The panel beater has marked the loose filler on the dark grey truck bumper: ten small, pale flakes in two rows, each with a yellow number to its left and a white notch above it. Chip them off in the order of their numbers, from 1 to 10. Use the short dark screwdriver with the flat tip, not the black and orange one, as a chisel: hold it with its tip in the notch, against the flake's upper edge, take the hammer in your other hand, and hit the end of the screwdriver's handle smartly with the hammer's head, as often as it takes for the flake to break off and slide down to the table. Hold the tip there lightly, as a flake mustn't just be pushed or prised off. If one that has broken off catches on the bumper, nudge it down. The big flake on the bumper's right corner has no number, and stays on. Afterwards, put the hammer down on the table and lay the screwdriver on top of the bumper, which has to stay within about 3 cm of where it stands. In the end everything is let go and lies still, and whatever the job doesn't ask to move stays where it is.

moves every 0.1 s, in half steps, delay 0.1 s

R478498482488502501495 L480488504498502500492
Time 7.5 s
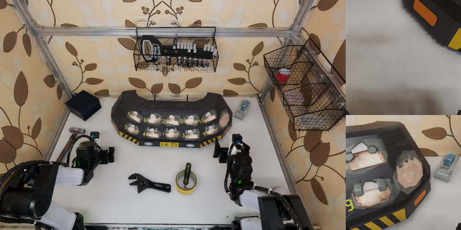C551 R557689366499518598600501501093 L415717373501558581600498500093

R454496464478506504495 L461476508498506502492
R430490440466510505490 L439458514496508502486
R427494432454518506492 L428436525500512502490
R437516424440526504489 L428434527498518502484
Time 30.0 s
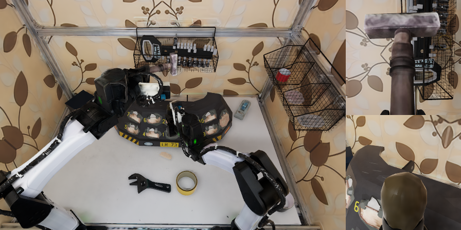C551 R493668389451521585587505549024 L477605387537507593500600492021

R513484537486500501490 L500532568473502511490
R507500530486498499490 L505546556471504511490
R500518520488498499490 L503544532477502508490
R499524512490498497490 L497530514482502506490
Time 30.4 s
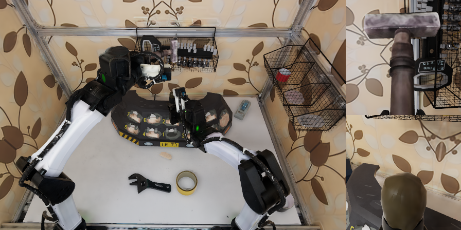C551 R495659395451521585587508549024 L478604398537514592498599486021

R499522506492498499490 L490518501488500503490
R499514506 L488506501492498501490
R499508506 L488502503494498499490
R501508508 L488500503
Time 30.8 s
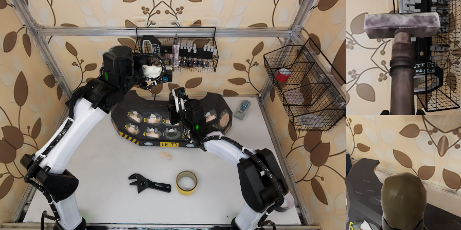C551 R495662395450524583587508549024 L479607398538519591495598482021

R501506506 L488502505
R500502504 L493506507
L498512504
L502510504
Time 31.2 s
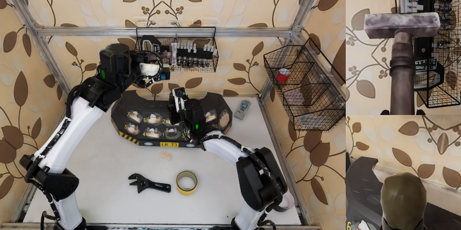C551 R495663396450525583587509549024 L477606399537519591497598480021

L504506500
hold
L502496498
L502494498
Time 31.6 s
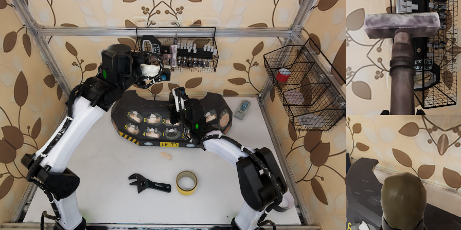C551 R495662396450525583587509549024 L477607399536521591496598479021

L500494498
L500494498
L502496498
L502496498
L500496498
L500496500
L500496500
R503506506 L500496498
R501512512 L500496500
R501516516 L500496500
R501512516 L500496500
R501502514
R499492514508500503490
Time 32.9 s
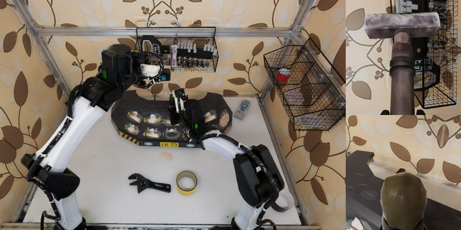C551 R495667398451528582587510549024 L477607399536521591496598479021

R499490512508500503490
R499492510508500501490
R501494508508500501490
R501496506508502501490
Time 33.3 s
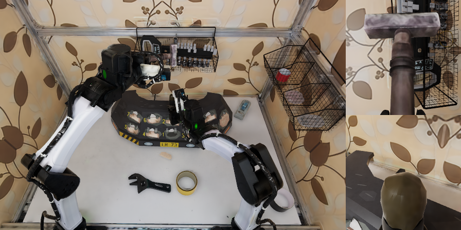C551 R495668398450528582587510549024 L477607399536521591496598479021

R500500504506502501490
R502506500
R502508496
R501512492
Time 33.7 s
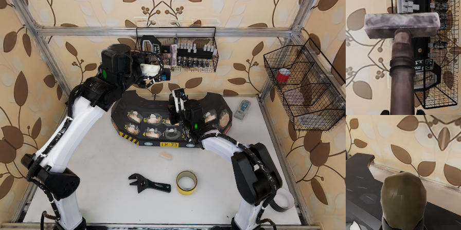C551 R495667399450526583586510549024 L477607399536521591496598479021

R501516490
R503518488
R505516489
R505516489
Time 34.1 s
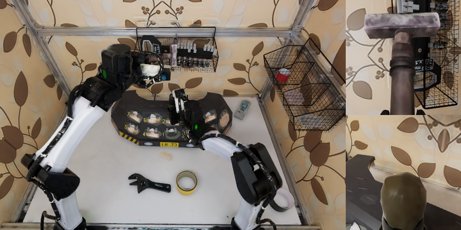C551 R495667399450524583586510550024 L477607399536521591496598479021

R505516489 L505598487
R505516489 L502634478
R505516491 L498750458
R503516492 L505662471508498497490
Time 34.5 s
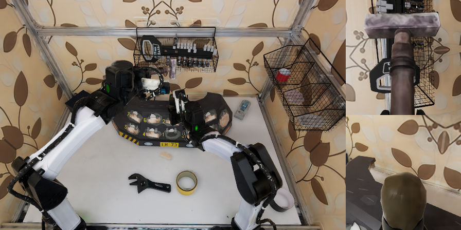C551 R495667398449522583586510550024 L476626396536526589493596474021

R503516494496502496490 L504560484517498490490
L504454502514498495490
R502484504 L501406510512500495490
R502484504 L497378514508498497490
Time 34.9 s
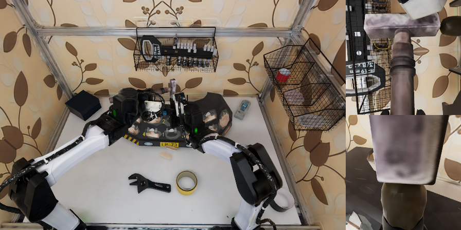C551 R495671397450527583587511549024 L477641394536523590495597477021

R502484504 L498374518
R502484504 L499400516
R502484504 L498436520487500511490
R502484504 L498468524481500516490
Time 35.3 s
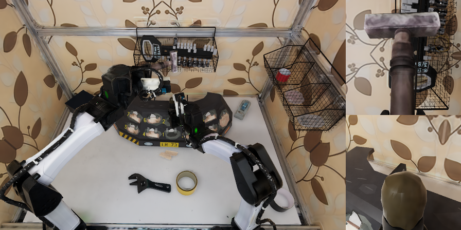C551 R495671397450527583587510549024 L478611395538509592504599489021

R500484504 L496484526478500518490
R500486504 L496516518478498518490
R500486504 L497538510479500516490
R500486504 L497558506479500516490
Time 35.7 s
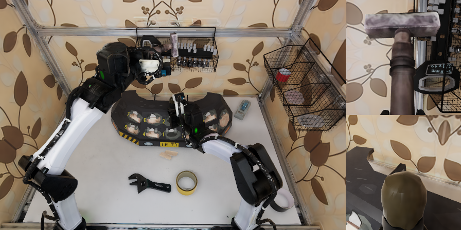C551 R495671397450526583587510549024 L478599398538510592503599488021

R500488504 L499556508481500514490
R498488502 L499546510485498511490
R498490500 L499538510489498509490
R496494500 L497530510493498509490
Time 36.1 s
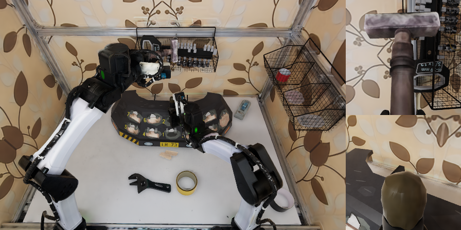C551 R495670397451526583587509548024 L478603398538516591499598483021

R498496498 L497516506494498505490
R498496498 L496504502
R496498498
R496498498 L500492498
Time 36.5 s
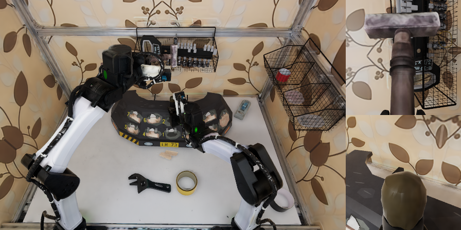C551 R495669397451525584587509548024 L478608399536521591496598479021

R496500498 L500490498
L500492498
L500494498
hold
